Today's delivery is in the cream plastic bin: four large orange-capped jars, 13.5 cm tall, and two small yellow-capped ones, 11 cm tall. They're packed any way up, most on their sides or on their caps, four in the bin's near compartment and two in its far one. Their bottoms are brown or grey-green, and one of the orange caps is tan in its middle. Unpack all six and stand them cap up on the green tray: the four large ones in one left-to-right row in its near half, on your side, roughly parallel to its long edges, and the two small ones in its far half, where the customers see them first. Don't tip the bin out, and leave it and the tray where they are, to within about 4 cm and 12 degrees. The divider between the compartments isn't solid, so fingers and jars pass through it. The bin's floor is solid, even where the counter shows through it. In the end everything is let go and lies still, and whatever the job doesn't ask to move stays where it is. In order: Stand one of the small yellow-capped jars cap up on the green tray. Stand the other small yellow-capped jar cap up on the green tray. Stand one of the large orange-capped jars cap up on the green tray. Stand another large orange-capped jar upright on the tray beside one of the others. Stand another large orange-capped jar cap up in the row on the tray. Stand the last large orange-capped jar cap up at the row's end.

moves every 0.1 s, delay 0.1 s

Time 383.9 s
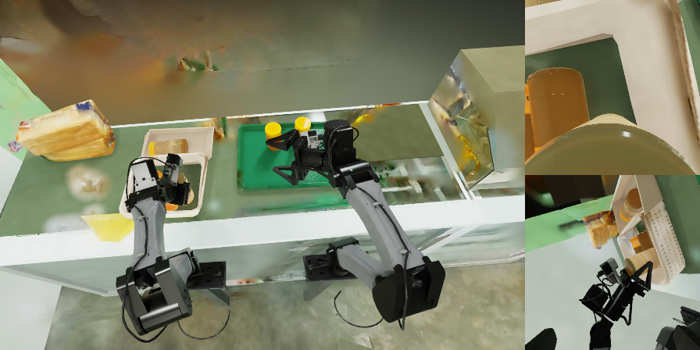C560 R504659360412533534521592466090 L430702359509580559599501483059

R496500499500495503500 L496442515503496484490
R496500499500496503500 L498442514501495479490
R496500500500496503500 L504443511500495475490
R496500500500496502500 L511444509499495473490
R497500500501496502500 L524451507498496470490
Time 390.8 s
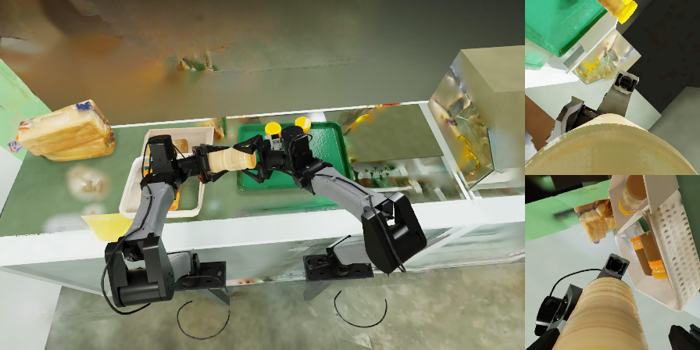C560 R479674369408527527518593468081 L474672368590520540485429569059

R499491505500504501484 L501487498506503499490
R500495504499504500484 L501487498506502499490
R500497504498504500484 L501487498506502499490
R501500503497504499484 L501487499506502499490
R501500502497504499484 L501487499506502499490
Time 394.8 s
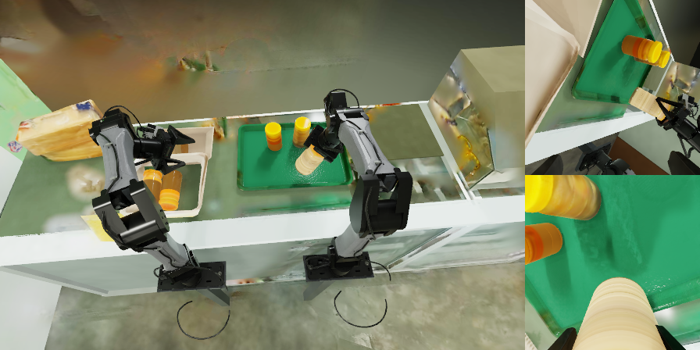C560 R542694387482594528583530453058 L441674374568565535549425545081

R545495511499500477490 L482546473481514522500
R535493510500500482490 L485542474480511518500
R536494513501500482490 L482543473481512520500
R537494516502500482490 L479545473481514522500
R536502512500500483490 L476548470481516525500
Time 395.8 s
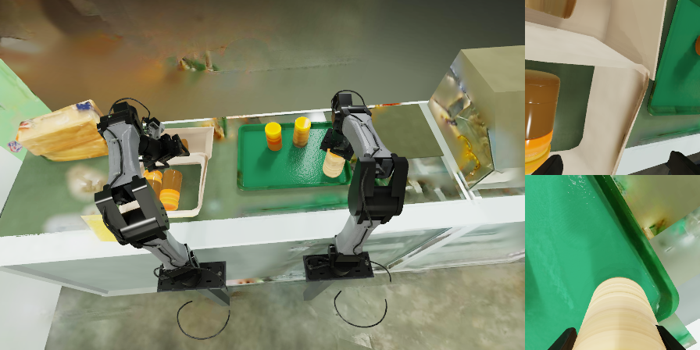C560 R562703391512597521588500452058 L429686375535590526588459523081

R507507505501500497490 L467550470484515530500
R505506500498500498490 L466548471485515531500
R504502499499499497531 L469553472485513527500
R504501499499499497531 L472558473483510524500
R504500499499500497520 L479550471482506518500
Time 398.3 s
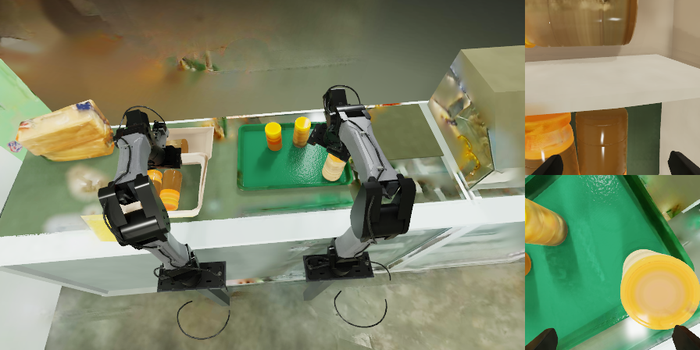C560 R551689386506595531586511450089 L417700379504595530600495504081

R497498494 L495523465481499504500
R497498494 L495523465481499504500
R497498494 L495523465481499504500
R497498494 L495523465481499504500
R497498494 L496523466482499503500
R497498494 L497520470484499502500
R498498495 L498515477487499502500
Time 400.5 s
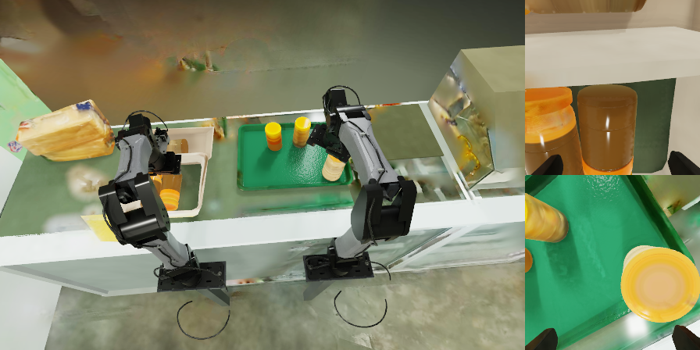C560 R551688385505595531586512450089 L416704374501598520600499504081

L499507489494499501500
L499506489494499501500
L500506490494499500500
L500506490494499500500
L500506490494499500500
L500506490494499500500
L500506490494499500500
L500506490494499500500
L499506490494499500500
L499506490494499501500
L499505492495500501500
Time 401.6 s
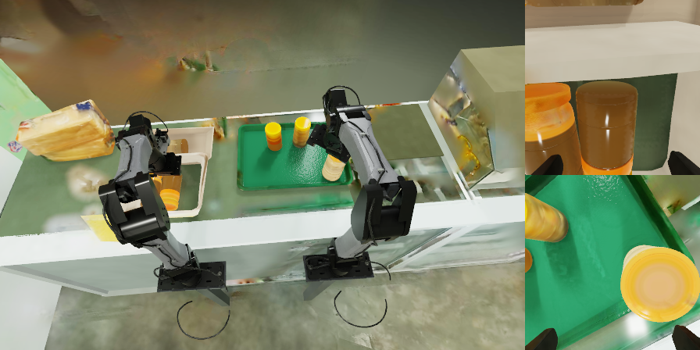C560 R551688385505595531586512450089 L416704373501598518600498505081

L499503493496500500500
L500503493497500500500
L500503493497500500500
L500503494497500500500
L499503494497500501500
L499503494497500501500
L499503494497500501500
R486495498505501505500 L501515497497502500500
R472491496511502510500 L503527501498504499500
R461486491515503513500 L502532503498504500500
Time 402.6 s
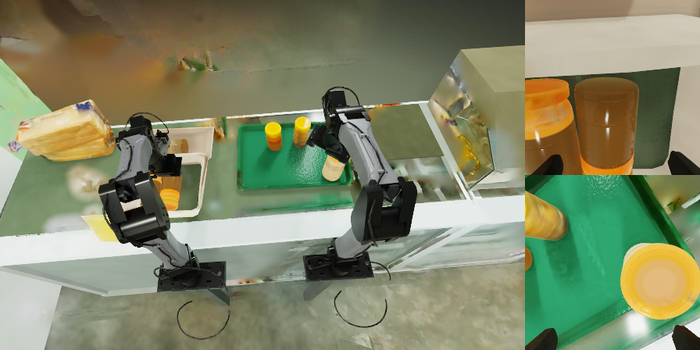C560 R549688383504595531586513450089 L417706371501599515600498504081

R458482493518505514500 L500529508500504501500
R462482497518506514500 L498521511503503502500
R463483498518508515500 L497517512504501502500
R463482498518508516500 L497517510503500502500
R465481499517508515500 L497516509
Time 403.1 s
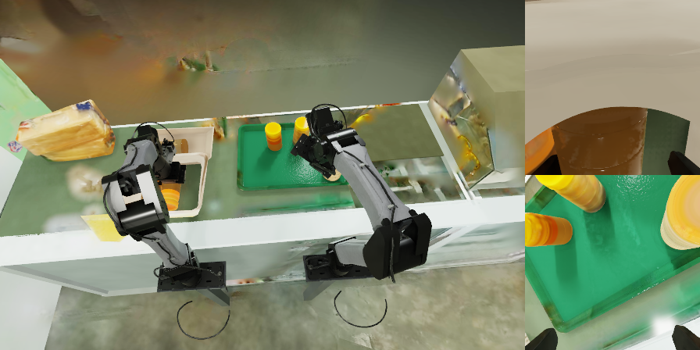C560 R533684373490589545581534452089 L417717371502599512600498501081

R466479499518509515500 L497515508
R468479499518511516500 L497514507
R471480499517511515500 L498512506
R471477499518512516500 L498512506
R470476499519512517500 L498512506
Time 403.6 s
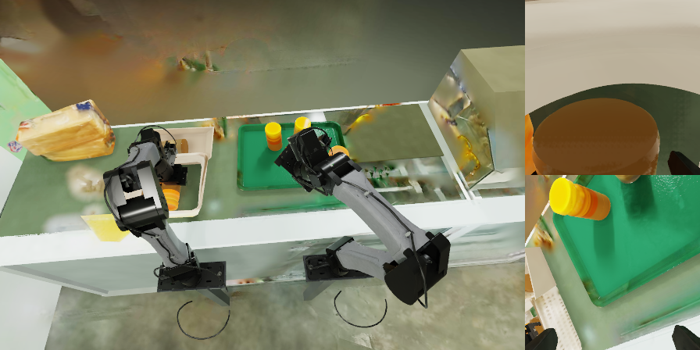C560 R518681364475578557572554456089 L417722373502599513600498501080

R474477500518512516500 L498512506
R475476499518513518500 L497506505502498501492
R473474498519514520500 L496500506502498501492
R477476500517513519500 L496498505502499501484
R477476499518513520500 L498498504502499500484
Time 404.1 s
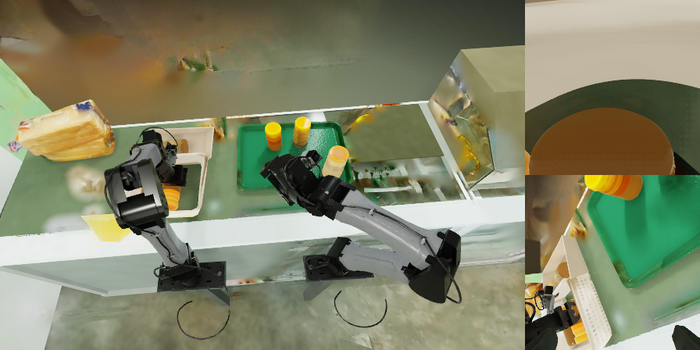C560 R506678355465565568560571463089 L417724373501599513600499501070

R475475497518514521500 L498498504502499500484
R478477497516512518500 L499498504502499499484
R477475496517514520500 L499498504502499499484
R476476495517515521500 L499498504502499499492
R479481496515513517500 L499498504502499499492
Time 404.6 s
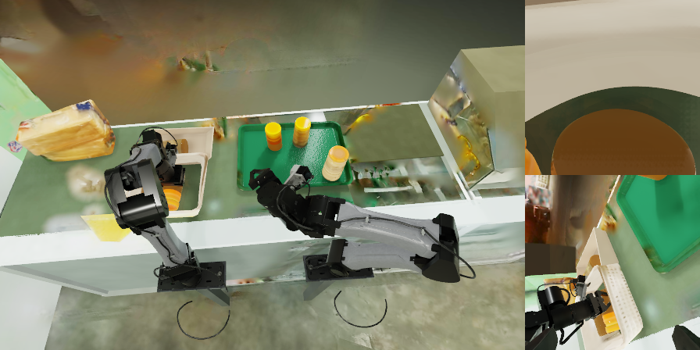C560 R496674347457547577544586472089 L416724374500599513600500501059

R484484509513513514500 L499498504502499499492
R488485521512514513500 L500498504
R491488520510511510500 L500498504
R494489515508509507500 L500498504
R498487510505506505500 L500498504
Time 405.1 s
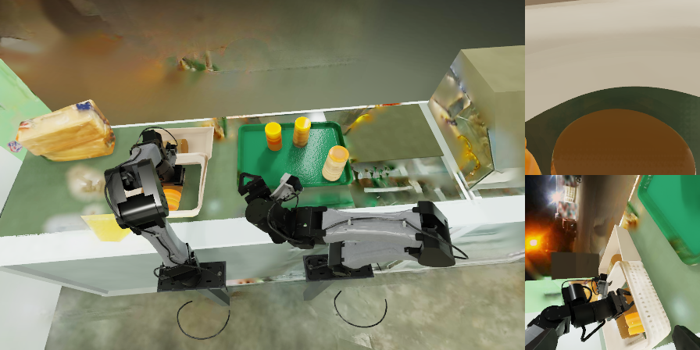C560 R489673346457534584531593478089 L416724374500599513600500501059

R498487506504504504500 L501498504
R499490505503503503500 L500485508504499500490
R499490506503503503500 L498472512507499501490
R500490507503504503500 L498465512507499501490
R500490506503504503500 L499458512507499501490
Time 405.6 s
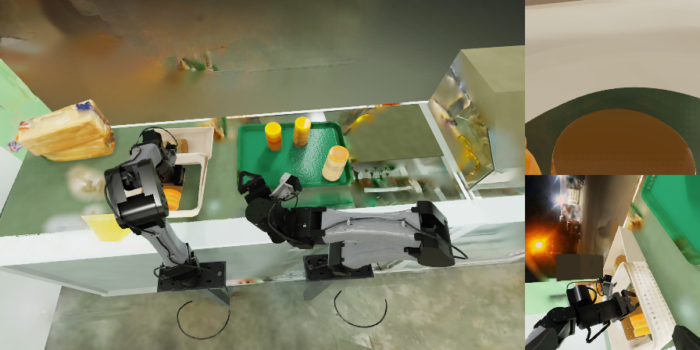C560 R488673347457532584529593479089 L416724374500599513600500501059

R499490506503504503500 L507448511506496498490
R500490507503504503500 L515442507504494495490
R500490507503504503500 L524439504500489490490
R500490506503504503500 L533440500496486487490
R499490506503504503500 L529453496496489489490
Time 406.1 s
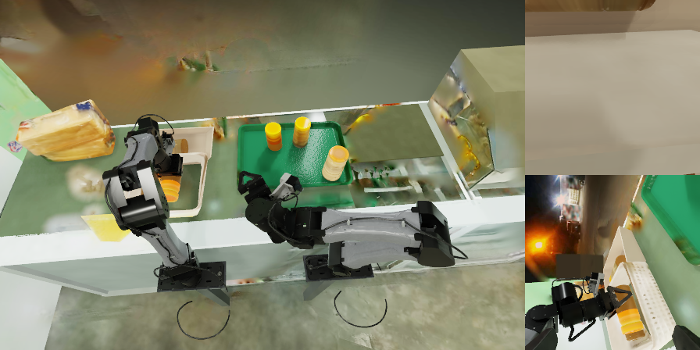C560 R488673347457532584529593479089 L418711378503599515600496507059

R500490507503504503500 L531458492495487488490
R500490507503504503500 L532461488493486487490
R499490506503504503500 L534457490493485486490
R499490506503504503500 L539456494496484486490
R500490507503504503500 L543460493495483485490
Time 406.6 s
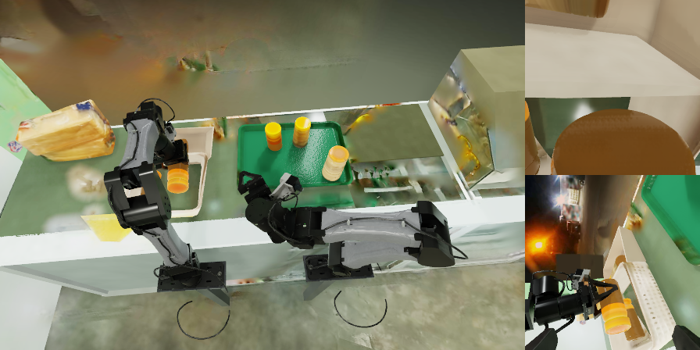C560 R488673347457532584529593479089 L428698379513599511597485521059

R500490507503504503500 L543465491495484485490
R500490507503504503500 L546465492496483484490
R500490506503504503500 L548465495498482484490
R499490506503504503500 L545466496500483485490
R499490506503503503500 L548468495500482484490
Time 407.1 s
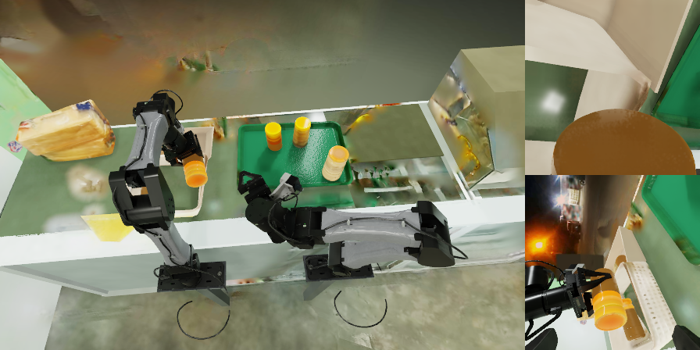C560 R488672347457532584528593479089 L442692379524597509589474538059

R500491506503503503500 L550470494500480483490
R500491506503503502500 L544471494501482485490
R499492505503503502500 L545473494502482484490
R500492505503503501500 L542476495502483484490
R500492505503503501500 L541476497503484485490
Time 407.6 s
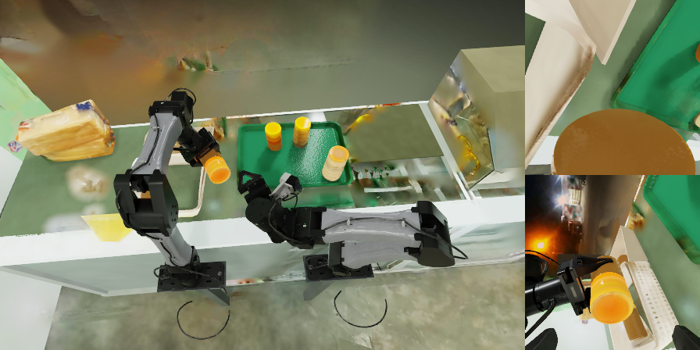C560 R488672347457532584527594479089 L457689378533594511576467556059

R500492505503503501500 L533476499504487486490
R500492505503503501500 L529475500505489487490
R500492505503503501500 L525476500505490488490
R500493505502503501500 L524476499505492489490
R499495504 L524476499505493489490
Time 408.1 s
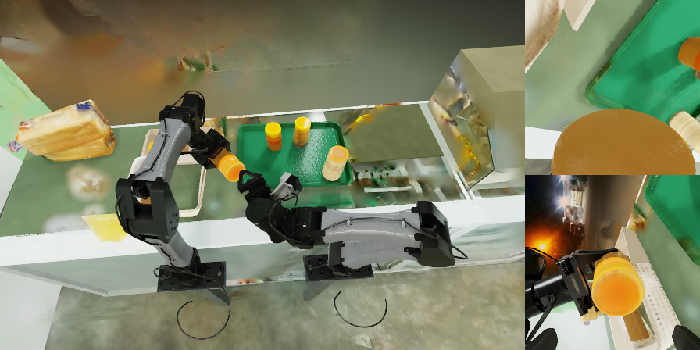C560 R488671347457531585526594479089 L466688377538591515565462566059

R499496503 L522476499505494489490
R499495502 L518476500506496490490
R499495502 L514477500506498491490
R498495502 L512477500506499492490
R498495502 L510480499505500493490
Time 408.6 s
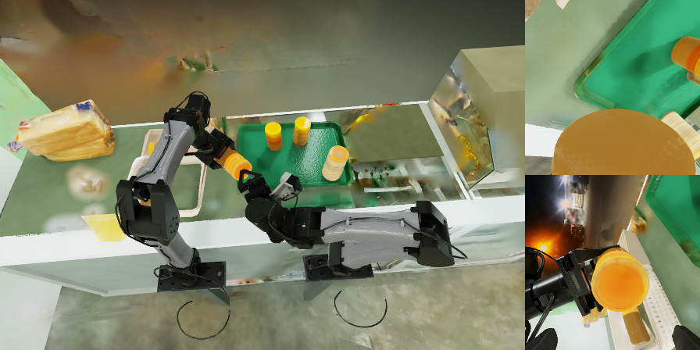C560 R488671347458530586526594480089 L469688377540590516560461570059

R498495502 L508483498504500494490
R498495502 L507486498503500495490
R498496502 L507486498503500496490
R499497502 L507486498503500496490
R500498501 L507486498503500495490
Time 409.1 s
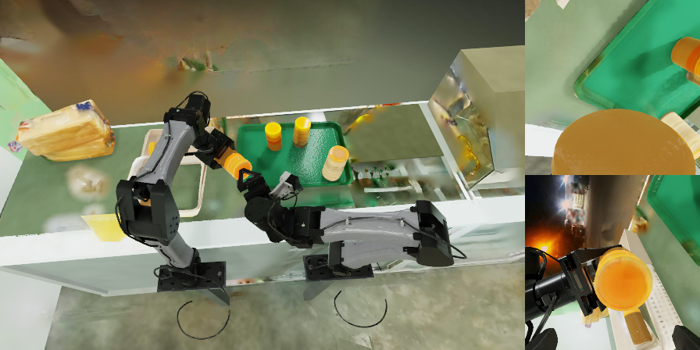C560 R488670348459530586526594480089 L469688377540590516559461571059

L507486498503500495490
L507486498503500495490
L507486498503500495490
L507486498503500496490
L507486498503500496490
L506486498503500496490
L506487498503501496490
L506487498503501496490
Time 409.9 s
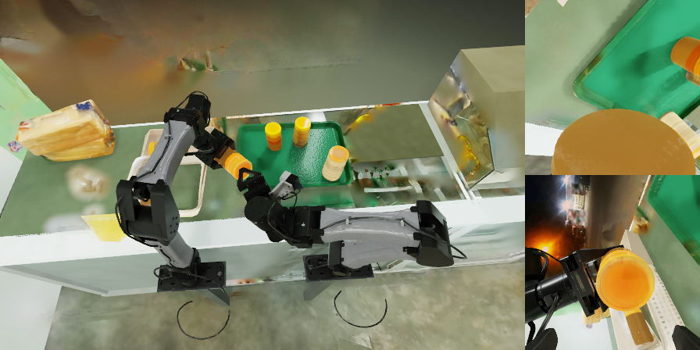C560 R488670348459529586525595480089 L470688377540590516559461571059

L506487499504501496490
L505487499503501497490
L505487499503501497490
L505487499504501497490
L505487499504501497490
L505487499504501497490
L505487499503501497490
L505487499503501497490
L505488499503501497490
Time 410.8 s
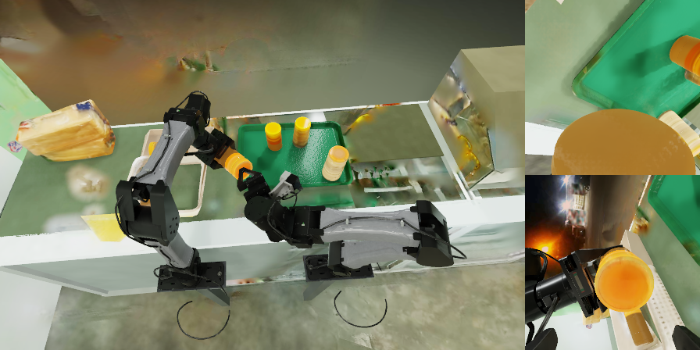C560 R488670348459529586526595480089 L470687377541590516558460571059

L505490499503501497490
L504490499503501497490
L504490499503500497490
L504491500502500498490
L504492500
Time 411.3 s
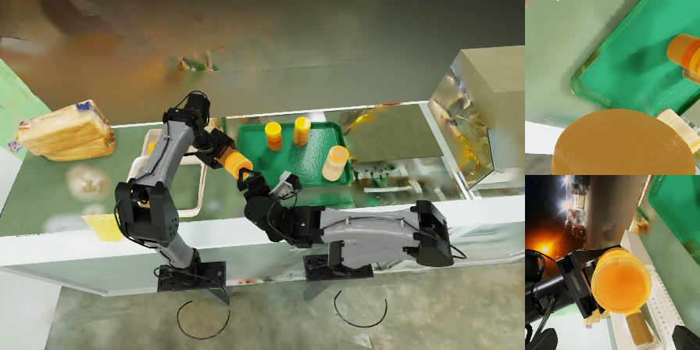C560 R488670348459529586525595480089 L470686377542589517558459570059

L504493500
L504493500
L503493500
L503493500
L503493500
L503493500
L503493500
L503493500
L503493500
L502495501
L501496501
L501497502
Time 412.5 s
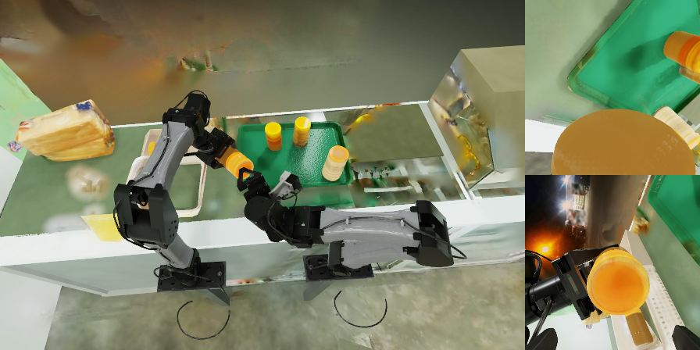C560 R488670348459529586525595480089 L471685376543589518558458570059

L501498502
L501498502
L500498502
L500497502
R498506507500499499500 L500498502
R495511514500498498500 L500498502
R491513521500496500500 L500498502
R485514521500493501500 L500498502
R479510521501492503500 L500497502
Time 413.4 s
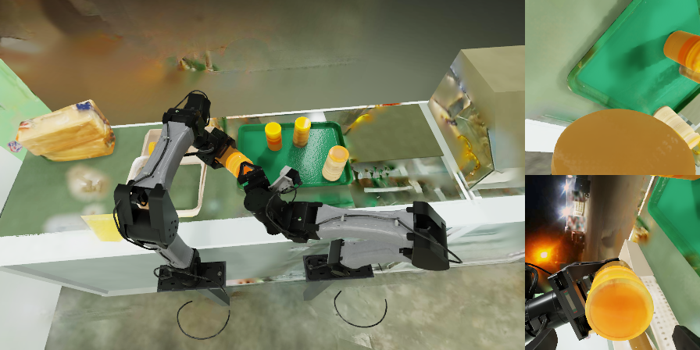C560 R489671354463529588527594480089 L471685376543589518558458570059

R474503521501491505500 L500498502
R474502518501492506500 L500498502
R476499516501492506500 L500498502
R478496513502492506500 L500498502
R480493512502493507500 L500498502
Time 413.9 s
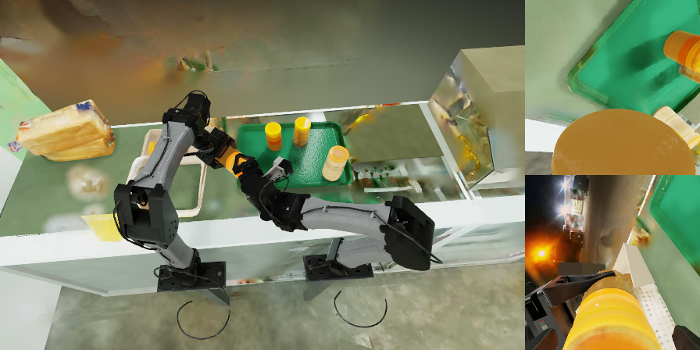C560 R484676364462530587528594480089 L471685376543589518558458570059

R481492510502493507500 L500498502
R481493509502494506500 L500498502
R486494503501494505492 L500498502
R490496498500495505492 L500498502
R492495495500495505484 L500498502
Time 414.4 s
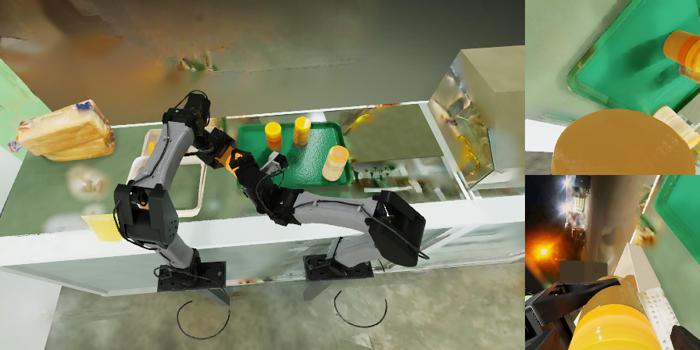C560 R481677369460529587527594481084 L471685376543589518558458570059

R493495496500495505484
R493495496501495505484
R493495496500496505484
R493496496500496504484
R494498495500496503484
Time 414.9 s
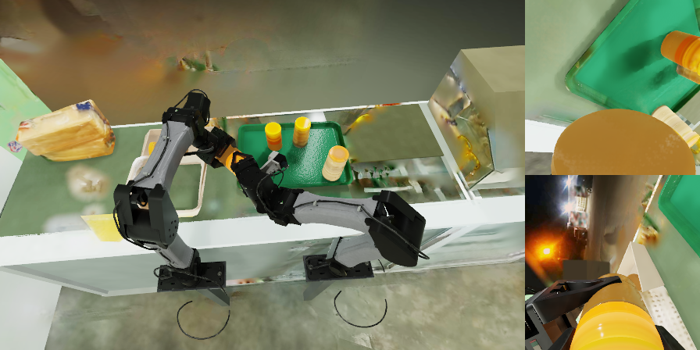C560 R480676369460528587525595482058 L471684377543588519558457570059

R494498495500496503492
R494498495500496503492
R495498496500496503492
R495498496500496503490
R494491498501496505490 L497506498498500502532
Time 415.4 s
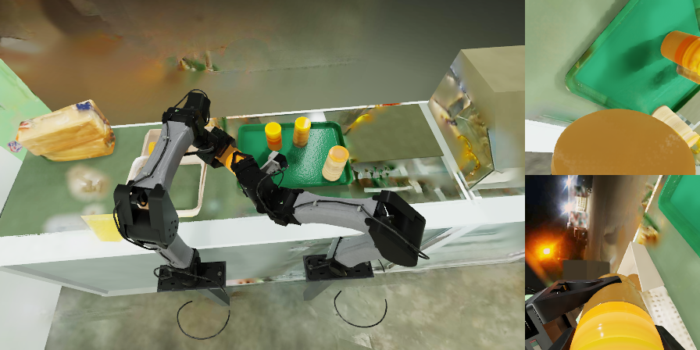C560 R481676369460528587525595482058 L471684377543588519558457570059

R492484499503496508490 L494511496497500503532
R491482500503496508490 L484502491495499505520
R492477501504498511490 L474495484492499508500
R498462505505499514490 L468492486493504509500
R504448510505500517490 L464496488493509510500
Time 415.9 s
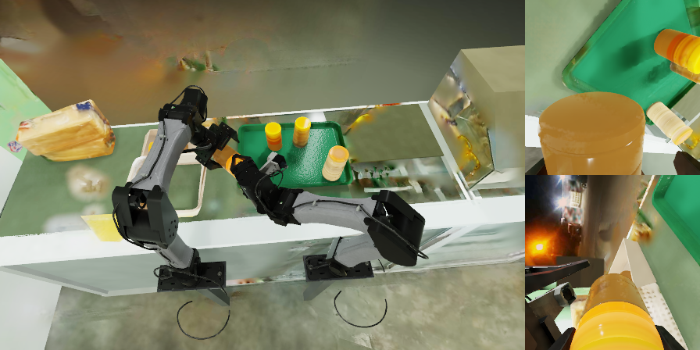C560 R480679368459531585529593480058 L470679377544587520557455569089

R505441511506501518490 L468507488492511510500
R511443515503500513490 L468519490491517512500
R515448517500499508490 L466526494492522514500
R520464520496498502490 L465528498494524514500
R521480519493498497490 L465527499496526514500
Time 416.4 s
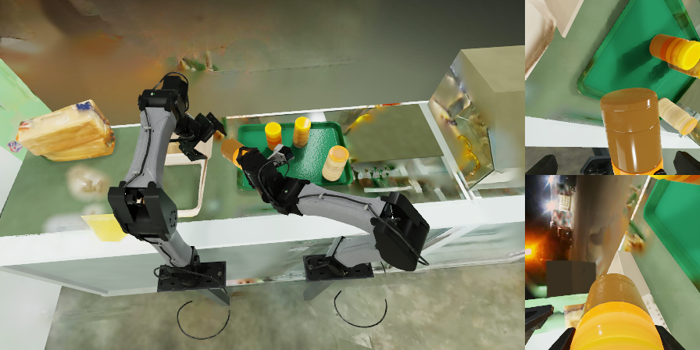C560 R487677375463539584533590472058 L460671379542589520569455557089

R512485511495496499490 L472527495495521513500
R512487509494495497490 L471528496496522513494
R515486512492495495490 L469529497496523514494
R519486516490495493490 L465531501497525514494
R525489519489497491490 L465533502497527515500
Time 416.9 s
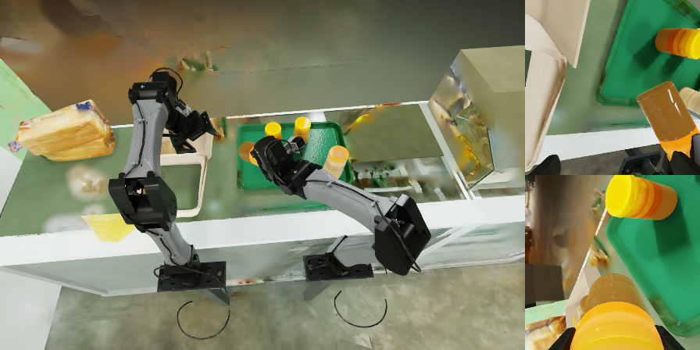C560 R499682380472560575547577457058 L453672382540590518584457533083

R514490512494496495490 L472532497494521513500
R514495507492495494490 L473532497495521513500
R518497508490495493490 L472532498495522513500
R511491510494496496490 L474531498494518512500
R518492512494498495490 L472533499495519512500
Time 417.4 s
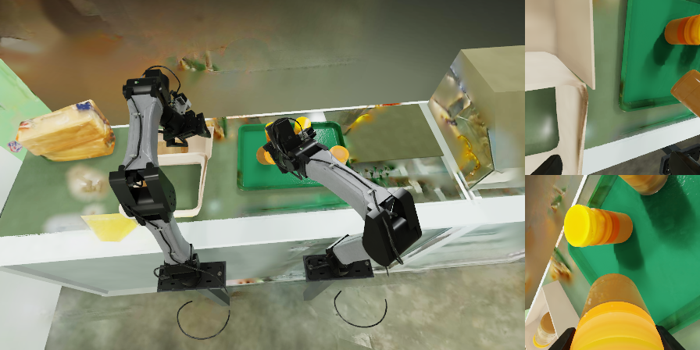C560 R511687384484577562559557443058 L446674386536592517592462507081

R522495510491497493490 L471534499495521513500
R515493509493497495490 L474532498494518512500
R522496509492498493490 L473533500495519512500
R526498506490498492490 L472534500495521512500
R521497506492497493490 L474533499494518512500
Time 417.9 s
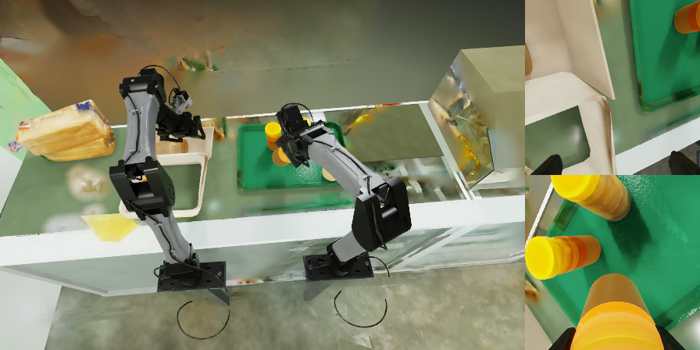C560 R522691387496587549565539435058 L441676389533593517594469485081

R525499506490498491490 L472534501495519512500
R528501503487498488490 L471535502496522513500
R530503503484499486490 L468537504497525514500
R533505501482499484490 L466538505498526514500
R531508498484499485490 L467540504498527514500
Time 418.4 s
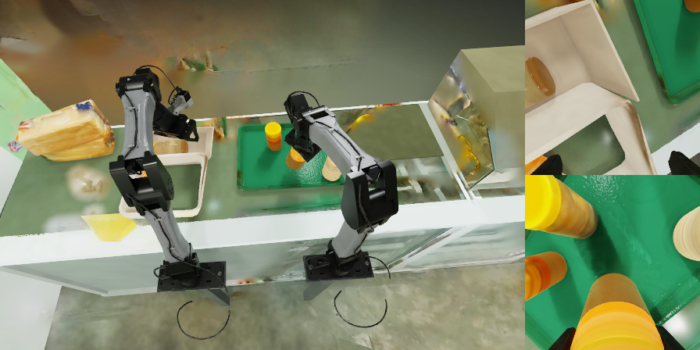C560 R532695390508594532570517431058 L435680392529594517590479461081

R528510495487499487490 L467540505498528515500
R517514492492500491490 L468543503498528514500
R507517491495500495490 L468546501497528514500
R504516493498500497490 L468546501497528514500
R505518493498500497490 L469549500496528514500
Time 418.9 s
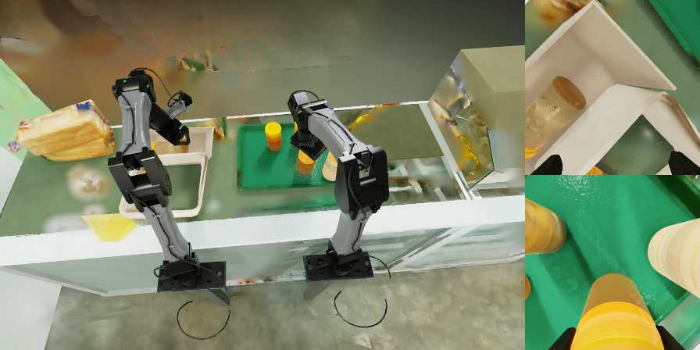C560 R539701390518596520571501430058 L428684397524595519574494434081

R503513494498500498490 L470552499496528514500
R501509493497500499490 L470553498496527513500
R501506494497500499532 L472549498498527513500
R502505494497500499532 L473545500500526512500
R502505494497500499520 L475544500501526513500
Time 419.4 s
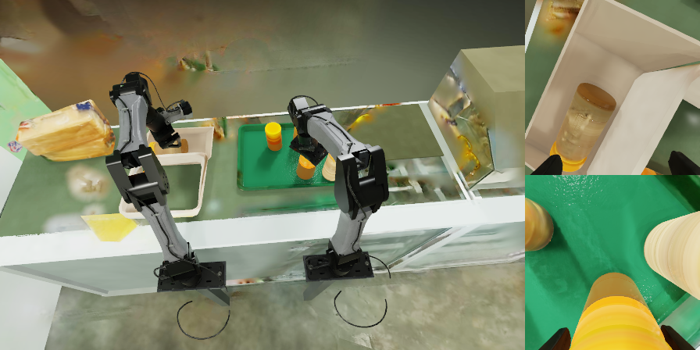C560 R539704389518597518572500430078 L421689401520595524550511414081

R501505493497500499500 L476543500502526513500
R499494492498501499500 L476544499503527513500
R497484490499501499500 L477544498504527513500
R494470489 L482551498501523511500
R492462483499501499500 L489556498499518508500
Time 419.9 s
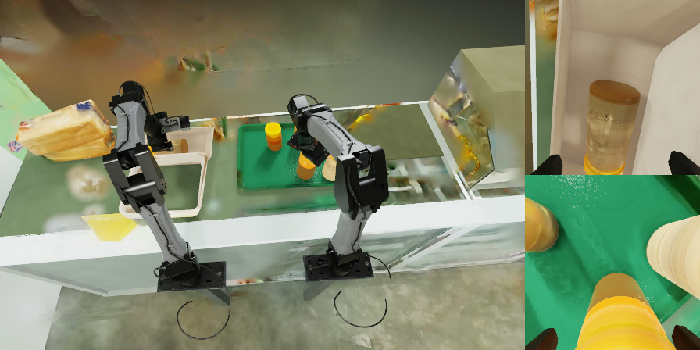C560 R538702390518596520572501431088 L415698404517594530520526406081

R495468480 L494549497496513506500
R491477474501503501500 L496543493494508504500
R486483474504503503500 L497538490492504502500
R483486474506503504500 L498539486490502501500
R484491477506504505500 L499540484489501500500
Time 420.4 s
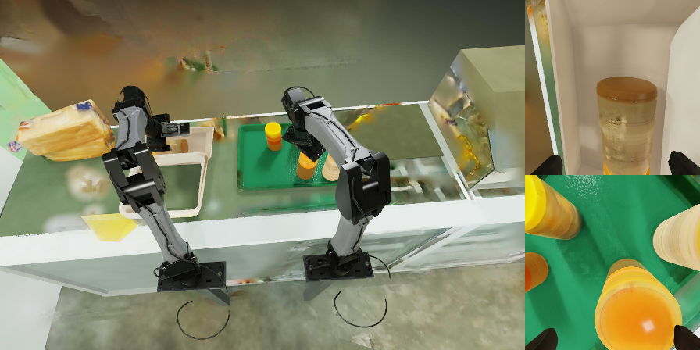C560 R533692388515596526573507432089 L413701407515592535506535406081

R490497482504504504500 L499540483488501500500
R491498487504505504500 L499535484489501500500
R492498489505504503500 L499532485489500501500
R491497489505504503500 L499529486490500501500
R492496489506504503500 L499526487491500501500
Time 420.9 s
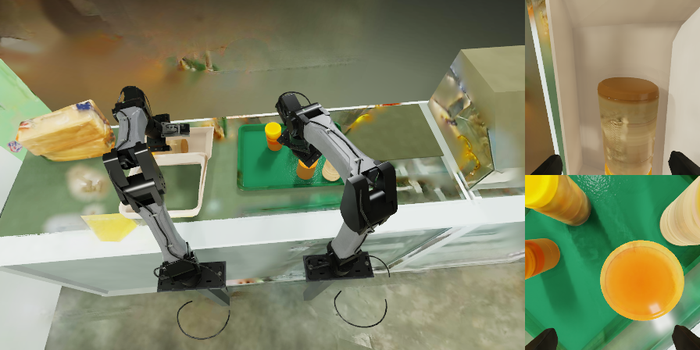C560 R528690384511594531572514432089 L413701408515592536506535407081

R493495490506504503500 L498524487491499501500
R496497490505504502500 L498522488492499501500
R498498492504503501500 L498522488492499502500
R501499493502503500500 L497522488492499502500
R501501494 L497523487492499502500
